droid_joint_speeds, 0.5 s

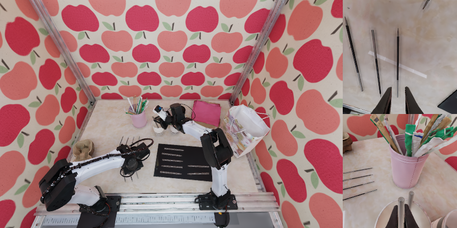R joints 28 114 79 4 -34 -20, 441 34 144, 36 82 -44, 92 -39 2, 8. L joints -49 82 48 -55 -6 -75, 165 145 42, 10 5 -99, 43 -90 -1, 18. Camera -114 -48 890, 63 -2 -78, -1 -100 1

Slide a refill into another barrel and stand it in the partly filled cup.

[-0.06, -0.17, -0.08, -0.20, 0.01, 0.16, 0.79, 0.00, 0.00, 0.00, 0.00, 0.00, 0.00, 0.80]
